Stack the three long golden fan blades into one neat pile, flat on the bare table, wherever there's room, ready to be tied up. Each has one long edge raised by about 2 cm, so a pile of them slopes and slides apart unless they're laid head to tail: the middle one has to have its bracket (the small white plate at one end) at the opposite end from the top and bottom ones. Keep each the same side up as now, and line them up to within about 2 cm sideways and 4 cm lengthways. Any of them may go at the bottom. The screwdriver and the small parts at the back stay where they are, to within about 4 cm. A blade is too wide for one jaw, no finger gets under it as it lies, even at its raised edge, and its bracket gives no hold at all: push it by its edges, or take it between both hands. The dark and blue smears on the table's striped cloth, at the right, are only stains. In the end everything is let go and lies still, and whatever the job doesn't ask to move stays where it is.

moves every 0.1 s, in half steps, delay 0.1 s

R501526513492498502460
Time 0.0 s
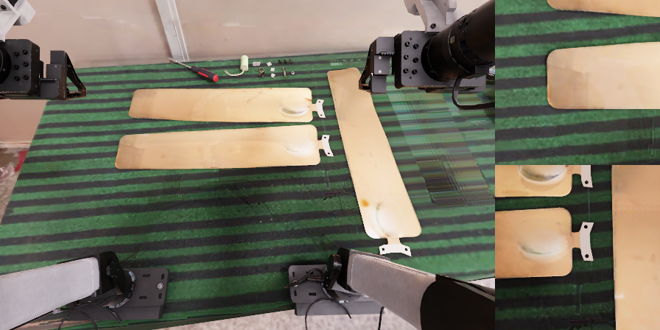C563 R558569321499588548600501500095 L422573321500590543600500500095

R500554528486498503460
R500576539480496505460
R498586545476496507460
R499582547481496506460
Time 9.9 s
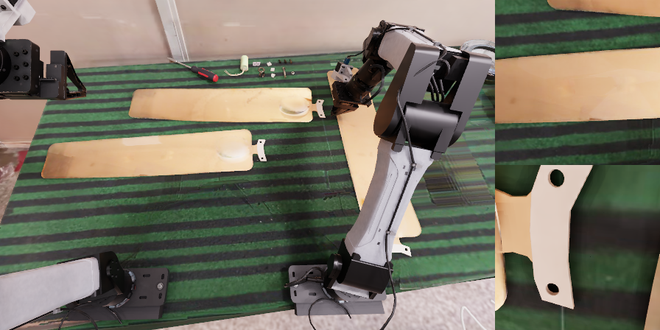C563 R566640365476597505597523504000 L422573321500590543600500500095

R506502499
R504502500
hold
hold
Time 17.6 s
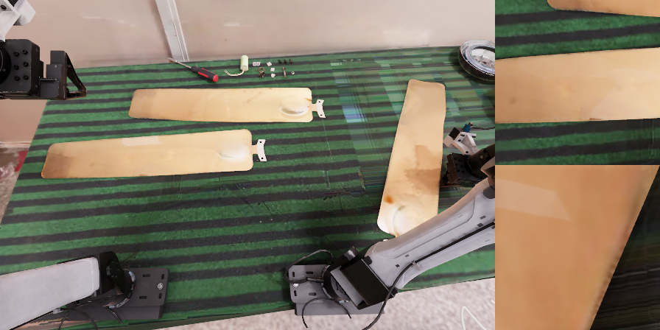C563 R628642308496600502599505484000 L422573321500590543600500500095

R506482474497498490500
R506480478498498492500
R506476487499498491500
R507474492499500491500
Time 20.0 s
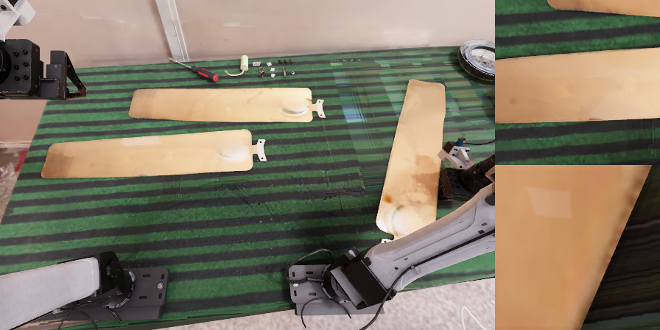C563 R625646301498600498599502486000 L422573321500590543600500500095

R444492535504506500500
R444494535504508500500
R440496537504510500500
R433498536504512500500
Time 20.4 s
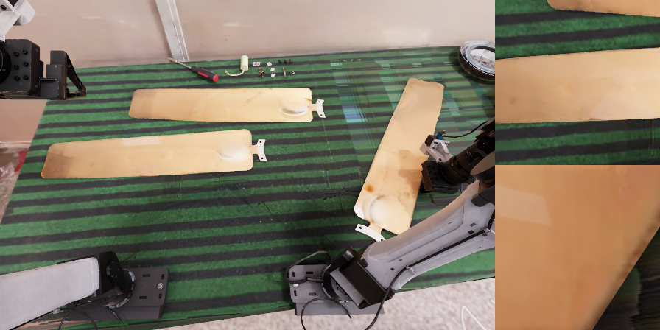C563 R617646305499600498599501487000 L422573321500590543600500500095

R426496547504510500500
R426496552504512500500
R429496552505514501500
R428496555505514501500
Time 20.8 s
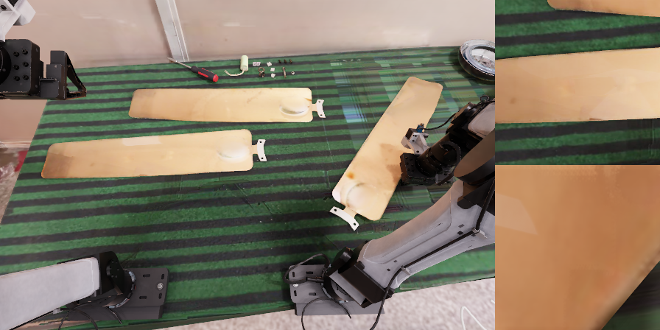C563 R604646312500600498599500485000 L422573321500590543600500500095

R429496557505516501500
R430496559505514501500
R429498561505514501500
R431498565505516501500
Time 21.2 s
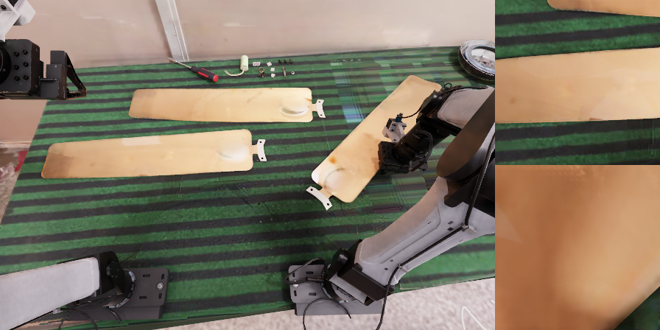C563 R593646320500600498598499483000 L422573321500590543600500500095

R443496561505516501500
R450496561505516501500
R454500561504514502500
R462506550502512503500
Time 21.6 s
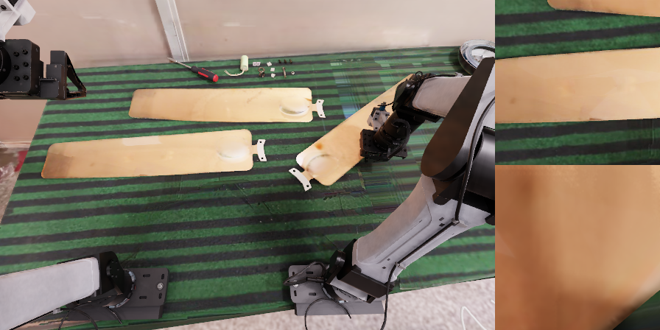C563 R584644328502600500598499479000 L422573321500590543600500500095

R468510541500510504500
R482510524500510504500
R489508518499508503500
R497484502498506504500
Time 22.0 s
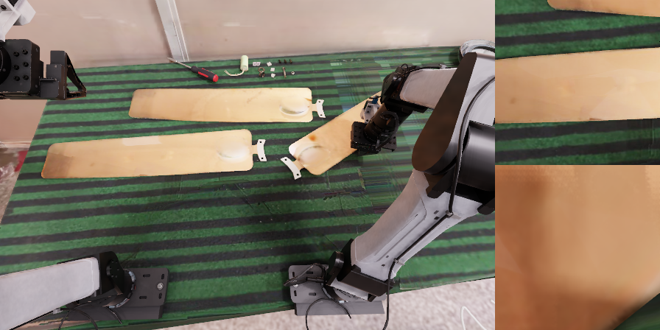C563 R580644333502600501597499477000 L422573321500590543600500500095

R502460492495504503500
R514450517502498499500
R524444546510494494500
R529448562516492491500
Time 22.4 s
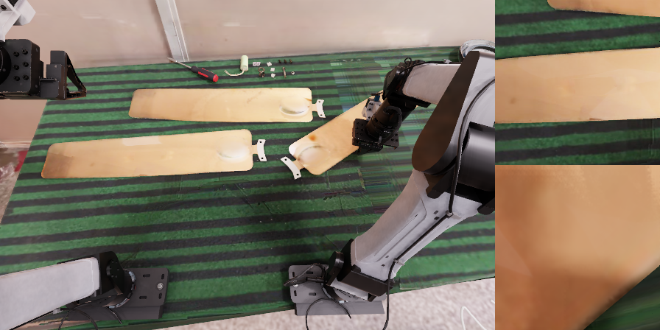C563 R580640333501600500597499476000 L422573321500590543600500500095

R534462571517490490500
R536480574516486488500
R537496573514486488500
R541506580514486488500
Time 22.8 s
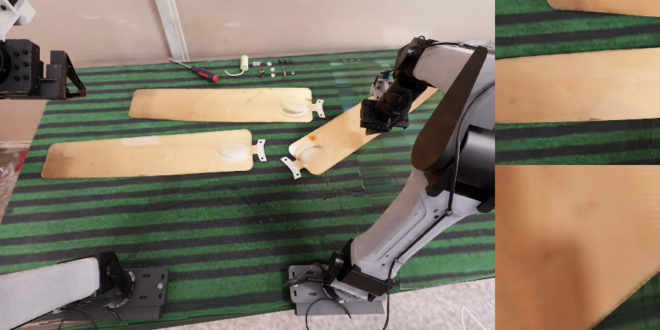C563 R584633344506599511598497480000 L422573321500590543600500500095

R545508587517486486500
R546504589519486485500
R548504592521486484500
R550504596522484483500
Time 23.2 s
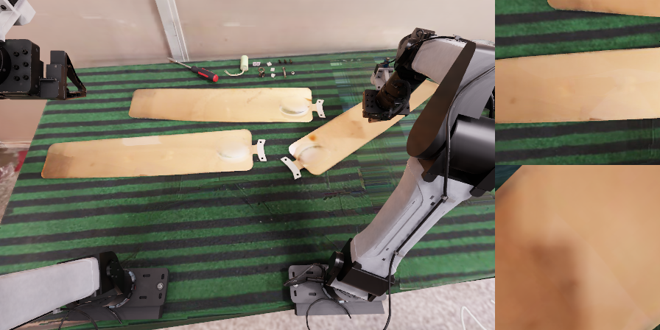C563 R589633355510598519599492486000 L422573321500590543600500500095

R549506594521486484500
R549508594522486483500
R551508597523486484500
R549510594523486484500
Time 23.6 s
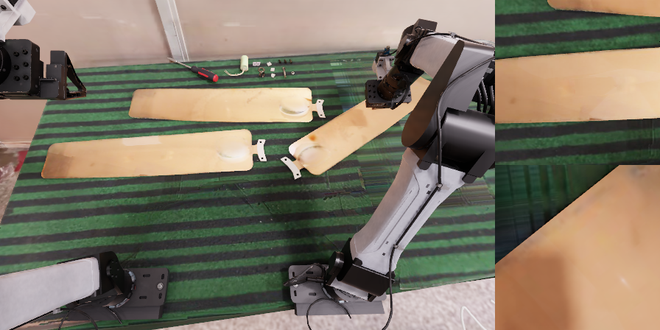C563 R595633367515595529599487492000 L422573321500590543600500500095

R551510597523486484500
R548512595523486484500
R544512592523486484500
R534510571518490487500
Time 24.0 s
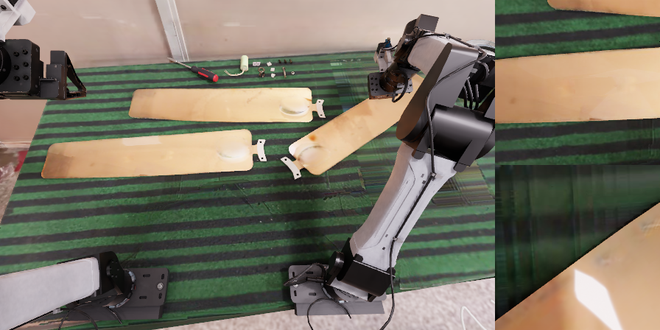C563 R601635379519590538598481497000 L422573321500590543600500500095

R530512561517490490500
R527512556516492491500
R527514556517492493500
R524518551515494494500
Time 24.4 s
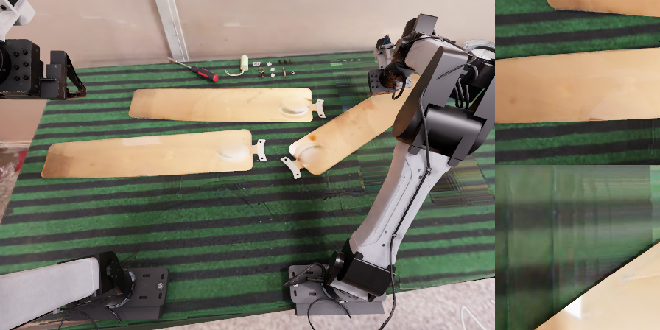C563 R604636386521587544597476500000 L422573321500590543600500500095

R520516546513494495500
R518514543511494496500
R517510541511494496500
R517510538511496496500
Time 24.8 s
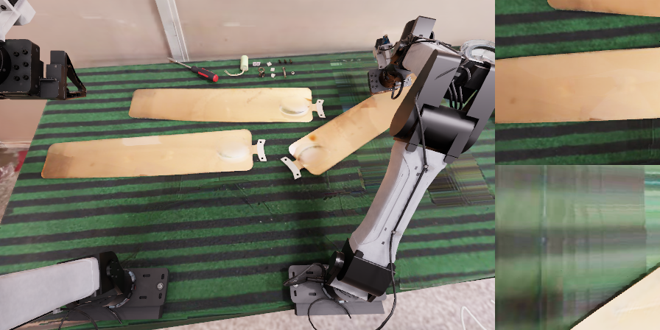C563 R606638390522585547597474502000 L422573321500590543600500500095

R516512537511496496500
R514512533510496497500
R514512529508498498500
R511510524509498499500
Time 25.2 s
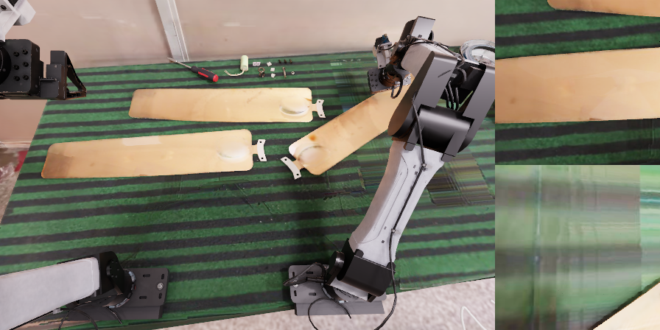C563 R607638393522584549596473503000 L422573321500590543600500500095

R510508522509498499500
R509508520507498500500
R508510518
R506510515
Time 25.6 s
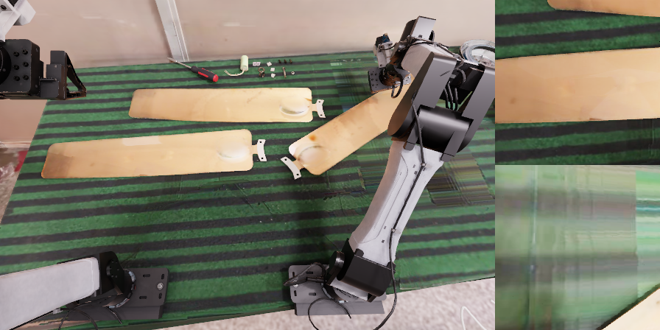C563 R608638394522583551596472503000 L422573321500590543600500500095

R503506510
R501500506
R502496503
R501496502
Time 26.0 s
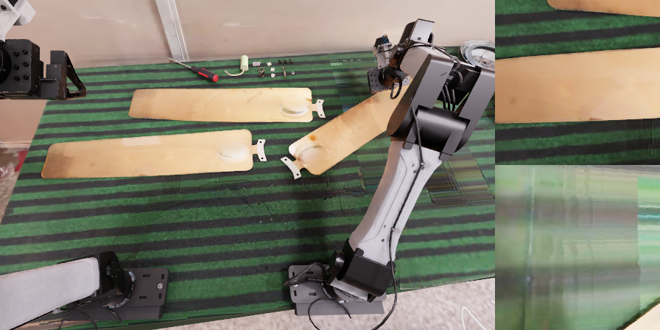C563 R608640395522582552596473503000 L422573321500590543600500500095

hold
hold
hold
hold
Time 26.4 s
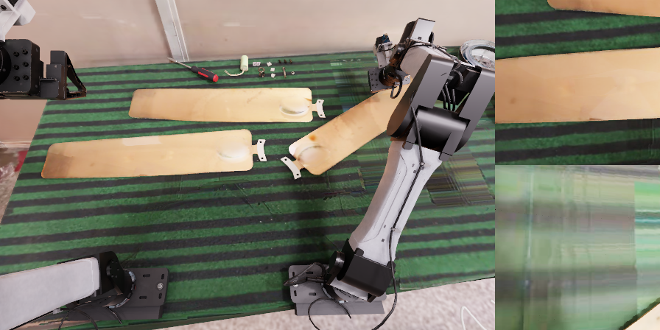C563 R608639396522582553596473503000 L422573321500590543600500500095

hold
R498518504501498497500
R494534510502496496500
R493542508
R492550502
R491546496
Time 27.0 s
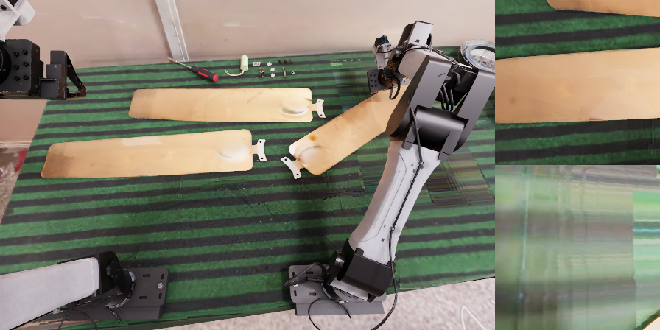C563 R609642397523580555596471503000 L422573321500590543600500500095

R492538498
R487542489492498502500
R483552482489498504500
R485558465481500506500
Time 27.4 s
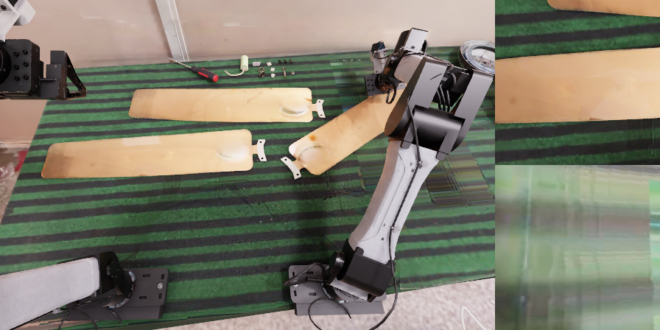C563 R609646397523581554596471503000 L422573321500590543600500500095

R486560451476500507500
R505562428470504508500
R524564405465510506500
R526564404463510507500
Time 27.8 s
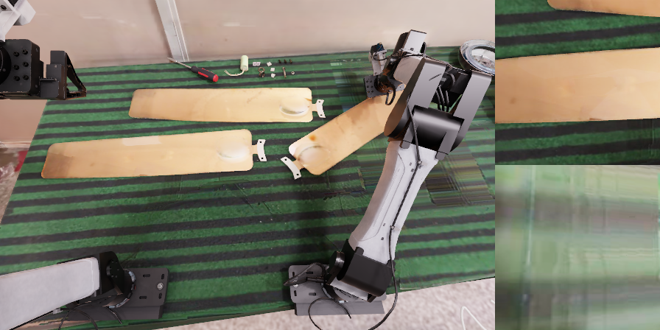C563 R609646397522581554596471504000 L422573321500590543600500500095

R532562394462512506500
R533562389460514507500
R536560378458514508500
R537560371457516509500
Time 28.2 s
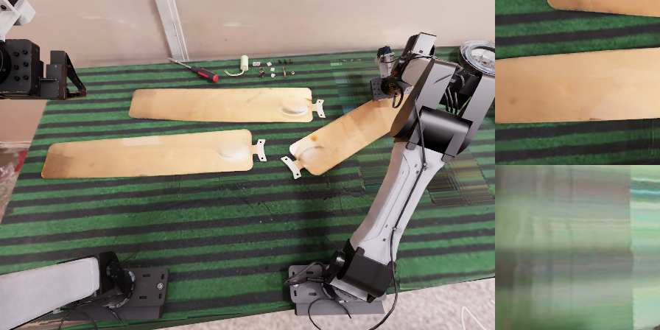C563 R614646393522582553596472503000 L422573321500590543600500500095

R536558366455516510500
R531558365454516512500
R527556362454516512500
R523554360454516512500
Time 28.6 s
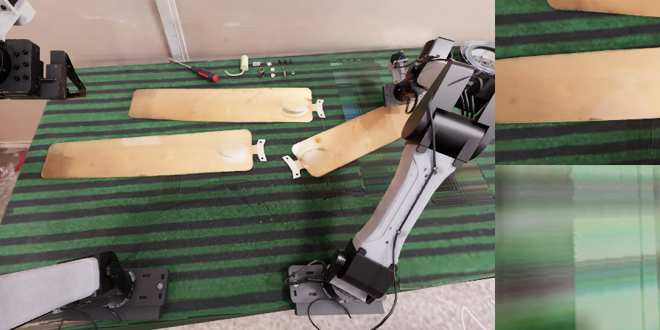C563 R621646385523585547597474499000 L422573321500590543600500500095

R520554355453516515500
R518552354453514515500
R512550352454514517500
R509550352454514517500
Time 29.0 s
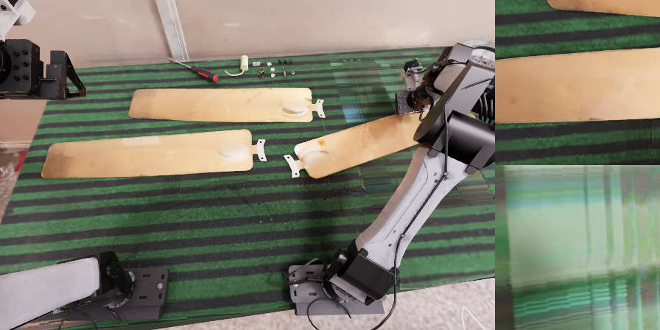C563 R628647374524588541597476496000 L422573321500590543600500500095

R504548350454514517500
R500546350455514519500
R496546348455514519500
R493544347456514520500
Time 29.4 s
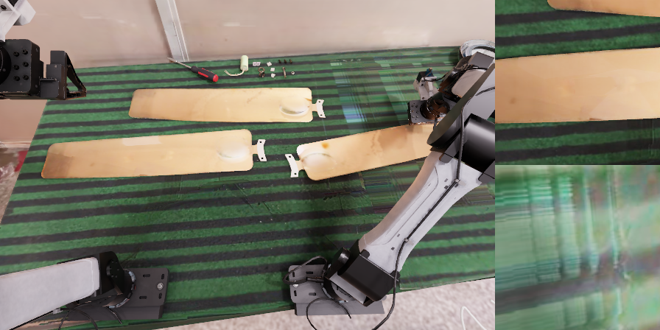C563 R633647364523591535597478492000 L422573321500590543600500500095

R489542347458514519500
R484542348459512521500
R478540353459512521500 L528510500496502498500
R473540361462510522500 L557520499493504495500
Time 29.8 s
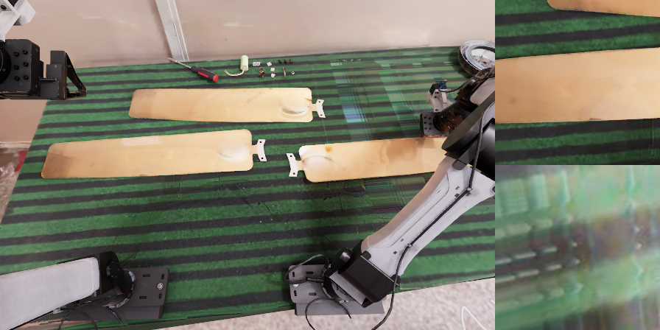C563 R637647350521594527597481487000 L422573321500590543600500500095

R469538377464508521500 L564524500492504493500
R500500500500500500500 L500500500500500500500
R500500500500500500500 L500500500500500500500
R500500504 L496498500
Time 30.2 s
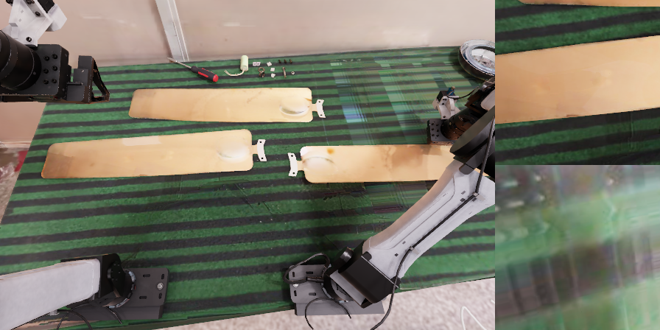C563 R639647345521595525597482485000 L429575321503591541600498497095

R496504498 L513498502
R494506497 L505498501
R494506497
R492506498
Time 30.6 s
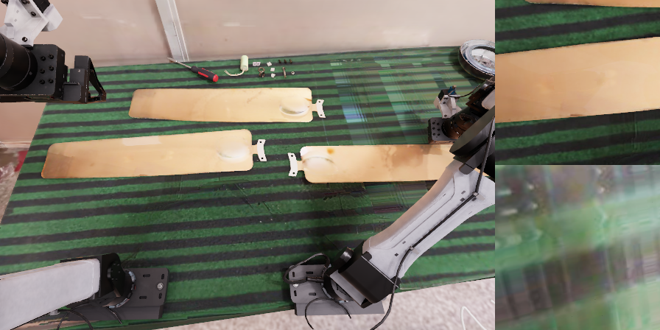C563 R640646345521594525597482485000 L429575321503591541600498496095

R487514489490500503500
R482522480484498504500
R479528468482498508500
R476532454479500512500
R477536428474502515500
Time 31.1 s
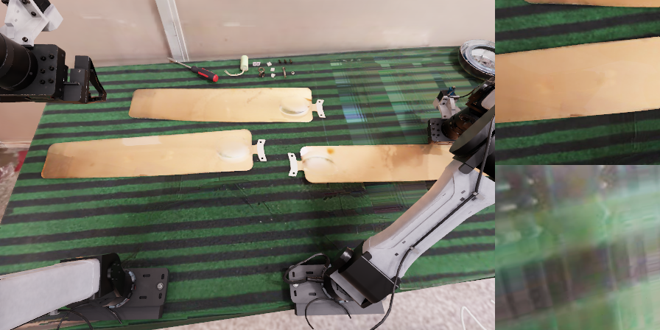C563 R640647345521595524597482486000 L429575321503591540600498496095

R476538406469506518500
R476538394467508519500
R476538382467510519500
R472538378467510519500
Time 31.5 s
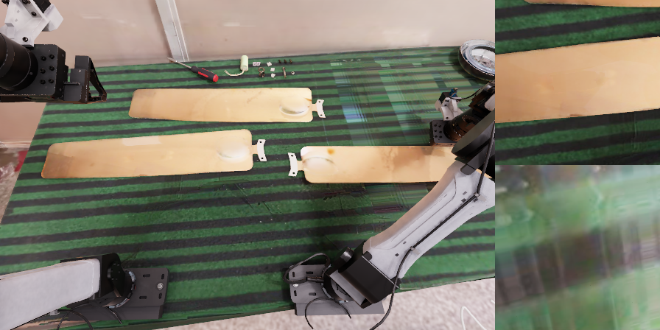C563 R641647342520595523597483485000 L429575321503591540600498496095

R469536377469508518500
R466536381470508515500
R465536382471508514500
R464536389474508515500 L530508499496502498500
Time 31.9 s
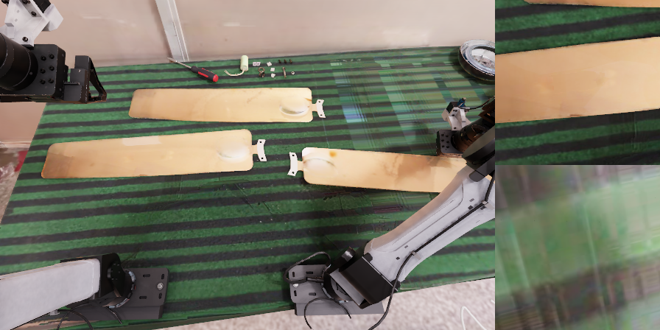C563 R641647334519596521597484483000 L429575321503591541600498496095

R464536396474508515500 L557518499493504495500
R464534405474506515500 L564522500490502494500
R462534406474506515500 L564532498486498492500
R460534403476506514500 L566540499483494491500
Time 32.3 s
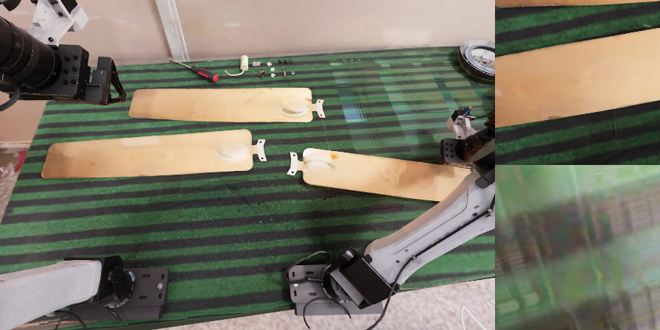C563 R641647327520596519597484480000 L439576321508592539599496489095

R460534406477508516500 L561542497484494493500
R459534404475508517500 L563544496483494494500
R458534407475508517500 L565544497483492494500
R456534408475506517500 L559542498484492496500
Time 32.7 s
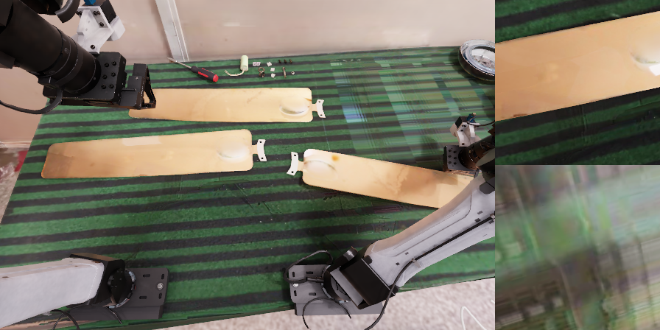C563 R641647321521596518596483478000 L451579321513593533599492486095

R455534406475506517500 L562544499483492494500
R452534405477506516500 L564546498483492494500
R453534410477506516500 L559542498484494496500
R451534411477506516500 L564546495483494494500
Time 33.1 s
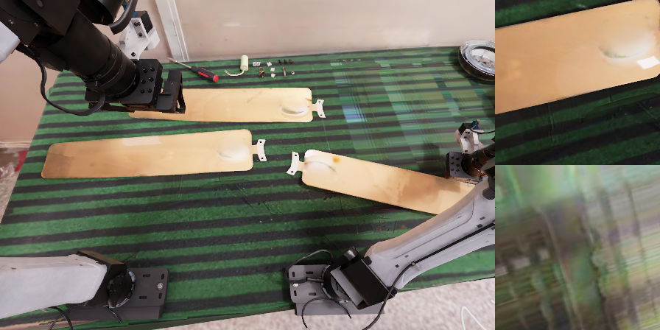C563 R641647316521596518596483476000 L462584321516595528598488485095

R451532411476506518500 L567546496483494494500
R450532413476506518500 L563542496484496493500
R448532412476506518500 L567544496483496494500
R446532413478506517500 L571544496482496492500
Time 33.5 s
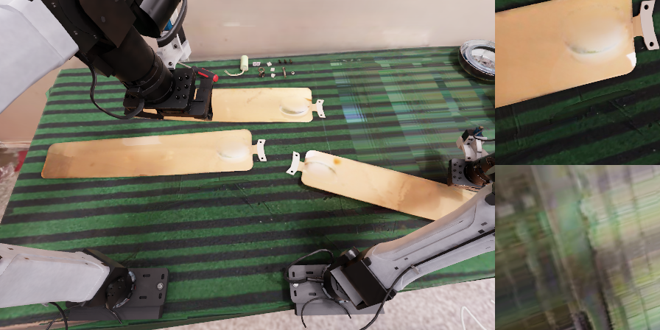C563 R641647311522596517595483474000 L473589321519596522597485483095

R445532416478506517500 L566540494484496493500
R448532426478506517500 L571536496483496491500
R451532438479504519500 L573532499485496490500
R451532443479504519500 L569530500486498492500
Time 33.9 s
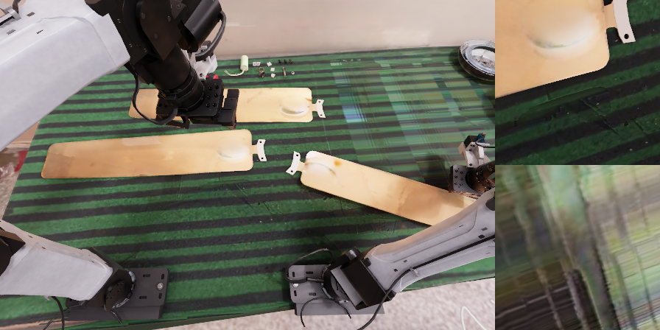C563 R640647307523596516595482473000 L484595320521597515597481483095

R462508457483502514500 L569532500486498492500
R474482471487502510500 L568532498486498492500
R483462482491502505500 L568532498485498490500
R500446468502502508500 L574536497483498491500
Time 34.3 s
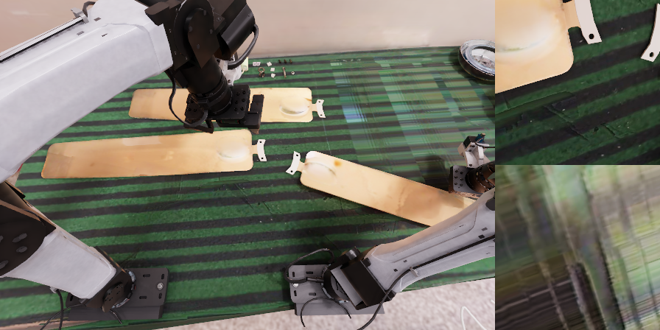C563 R639647306521597514595483473000 L496599321525596509596477482095

R516432456515502510500 L577540497483498491500
R523430452519502510500 L570536497484498493500
R524436454528498512500 L571538496484498493500
R518446460532494516500 L574538497483498491500
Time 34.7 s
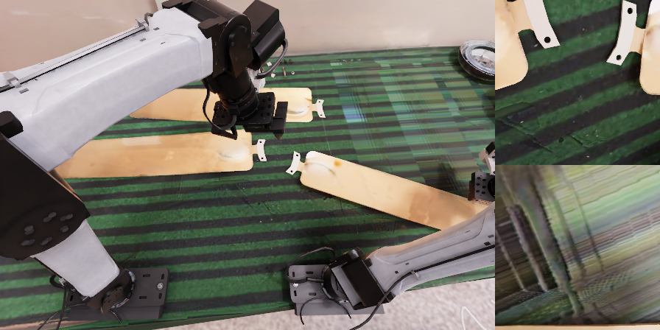C563 R644641298518597517594488468000 L507605321529596503594472481095

R510456469532492516500 L567536496484498493500
R511468464533492518500 L568540493483500494500
R510484465534492522500 L570544494483500494500
R504496470532492523500 L564540495484500493500
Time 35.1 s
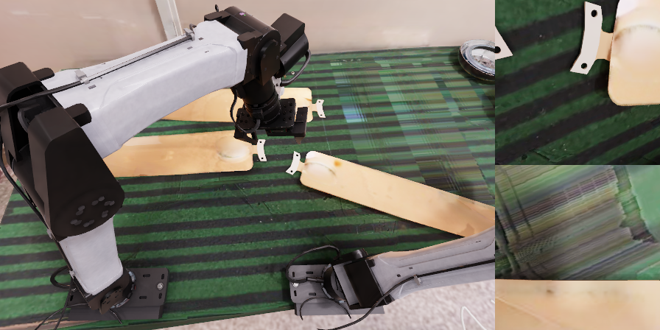C563 R652634291516593532594496466000 L519610321532595497593468481095

R503496466533492525500 L565546493483500494500
R504490467536492523500 L567548492481500495500
R503488473535492521500 L562544495483500494500
R503488468536494523500 L562552492483500494500
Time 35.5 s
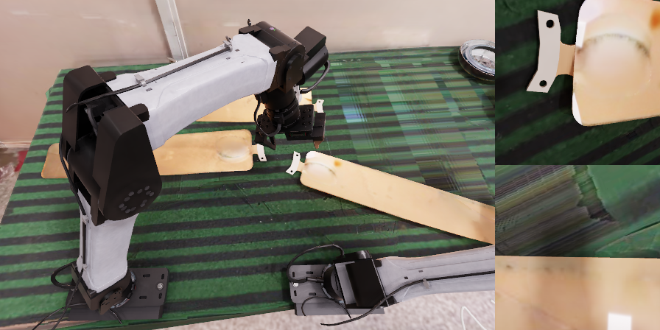C563 R658634284509590543594507466000 L529615321536593493591464480095

R498490473537492525500 L556554489482500497500
R499490478536492523500 L555552491484500496500
R485492490528494521500 L536540491487500498500
R476494495525494520500 L524538489488498500500
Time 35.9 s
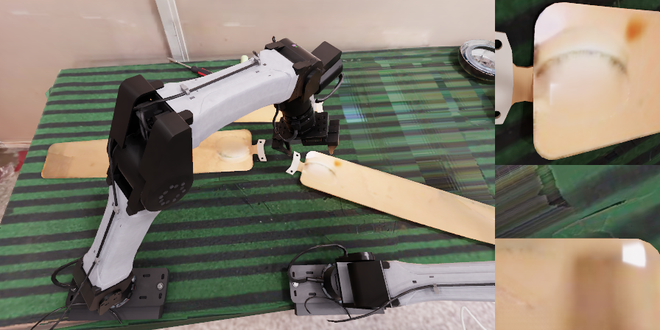C563 R665634275504582557593518468000 L540623321539591487589459480095

R478492499523494519500 L517536493488498500500
R486494496522496518500 L518538495488498500500
R485498495519498517500 L515542494489498502500
R481498495519498517500 L509538492489498502500
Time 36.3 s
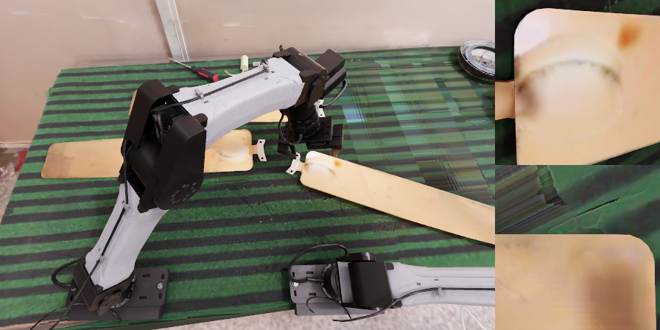C563 R667634273500577563593523471000 L543626321540590485588458480095

R481496499518498515500 L509532492491498501500
R482494501516498516500 L509530492491498501500
R482494501516498516500 L508532493489498502500
R482494501516500516500 L508536491490498503500
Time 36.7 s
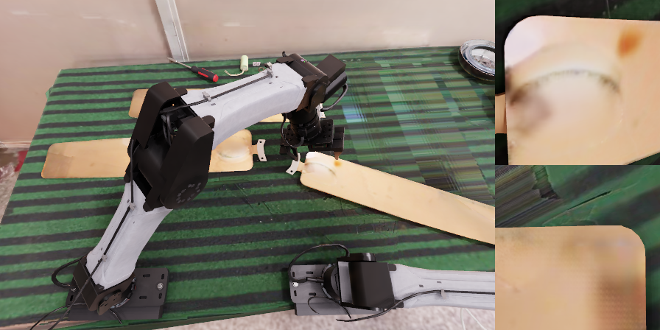C563 R668635270498575567592527472000 L545629321541590484588457480095

R479494503513500515500 L504530491490498503500
R476492507512500514500 L501522490490498503500
R475490509509498511500 L499518491492496502500
R478490510509498511500 L498518492492496502500
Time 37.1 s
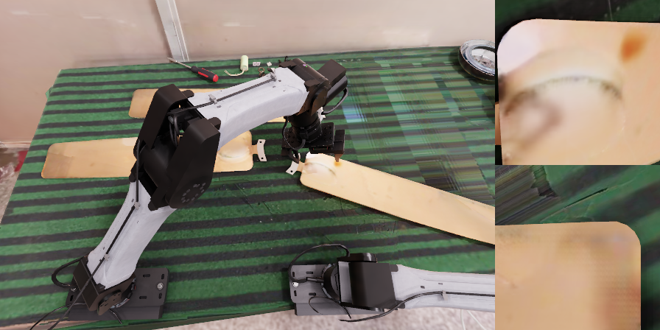C563 R668635269497573569592529473000 L546631321541590483588456480095

R480492509509500511500 L495518491491496505500
R480492509509500511500 L494520490491498505500
R482496508508500509500 L492520491491498505500
R485498506504500507500 L492516491493498504500
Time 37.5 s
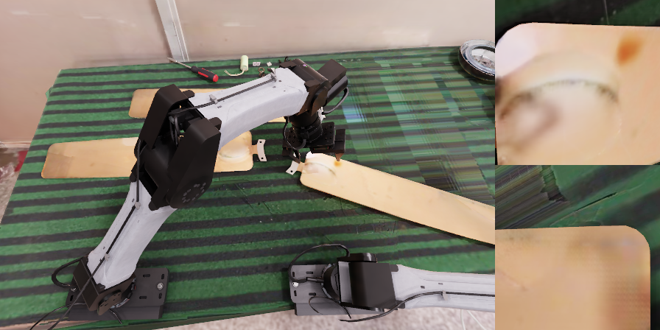C563 R667634270495571570591531474000 L546631321541589483588456481095

R490500503 L493510492495498503500
R494502501 L494508494
L495504496
L496502498
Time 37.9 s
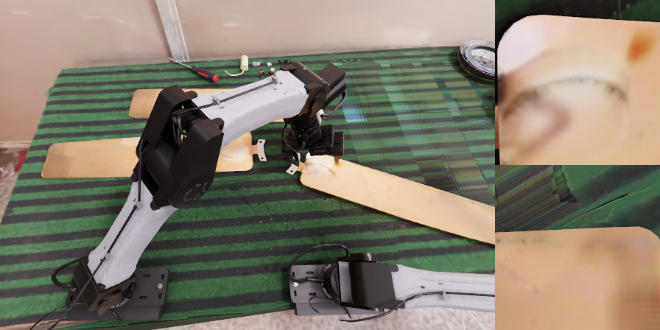C563 R666634271493570571590534475000 L546633320541589481588456483095

hold
hold
L499496503
L501496502
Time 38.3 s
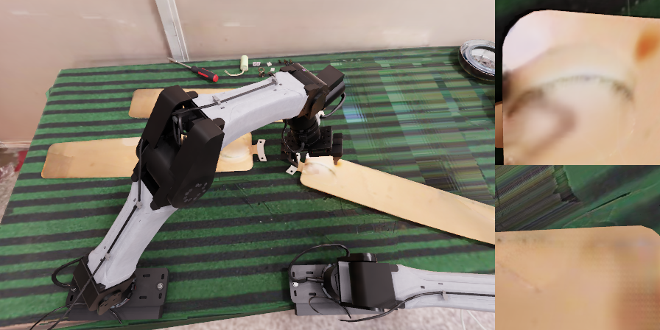C563 R666634271493570571590535475000 L545634320540590481589457484095

L501496502
L501494502
L501496502
L501496502
L501496502
L501496502
L501496502
L499496503
L501496502
L501496502
R504504502500500500540 L502500499498498501500
R507512508500500500540 L505506497497494502500
R510518513501502497540 L506510494494492501500
R513524515501502497540 L508516493494490501500
R513526515502502499540 L509520492492490502500
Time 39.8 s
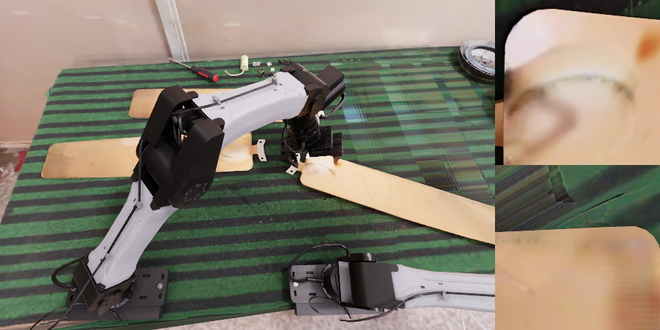C563 R666635271494570571591534474047 L545634320540590480589457486095

R515520519501502497529 L510526490492490502500
R513518518502502499513 L509522492494494501500
R506522515503502501505 L508528493494496501500
R502526511 L506534494
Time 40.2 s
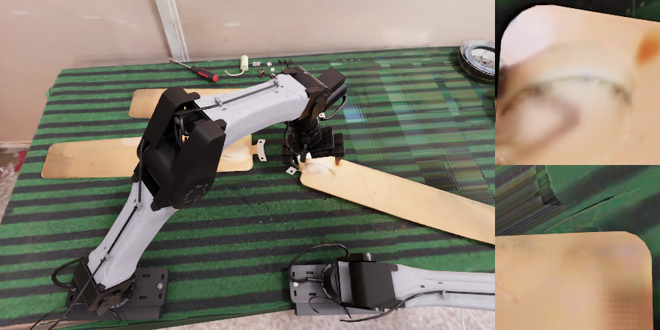C563 R668638272496570571591532473094 L546634319541589480590457491095

R498530508 L503540494
R501522509 L503540494
R502520508 L503540494
R501522509 L506540494
